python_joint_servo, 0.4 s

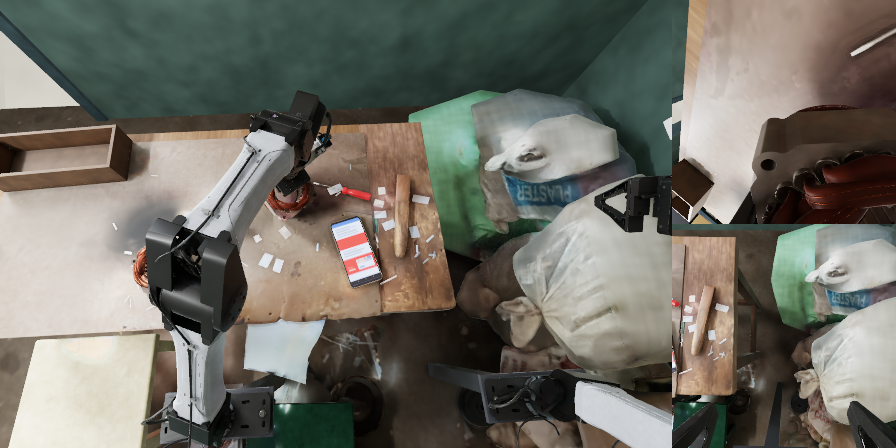R joints -12 77 98 -83 -7 -11, 280 -347 321, 48 2 -88, 2 -100 -2, 95. L joints -22 131 114 -64 -23 35, 470 189 94, 28 31 -91, -76 -51 -41, 31. Camera 113 78 727, 35 -2 -94, -5 -100 0
right.servo_j([-0.203, 1.341, 1.704, -1.448, -0.115, -0.191])
right.gripper.move(0.095)
left.servo_j([-0.386, 2.285, 1.993, -1.121, -0.396, 0.604])
left.gripper.move(0.031)

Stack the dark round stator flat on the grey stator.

left.servo_j([-0.345, 2.348, 2.335, -1.375, -0.326, 0.634])
left.gripper.move(0.000)
